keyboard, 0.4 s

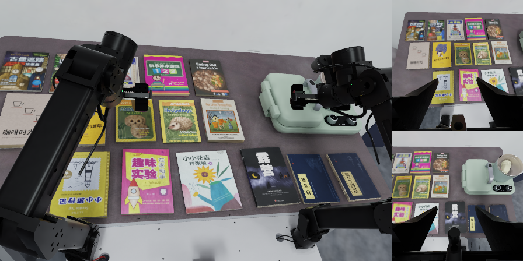R 398 538 578, -8 82 57, 99 0 14, 87. L -96 545 496, -3 85 53, 99 -3 10, 87. Camera 839, 14 77 62, 98 -18 0

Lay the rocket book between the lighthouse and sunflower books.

L> a1 r1 w1
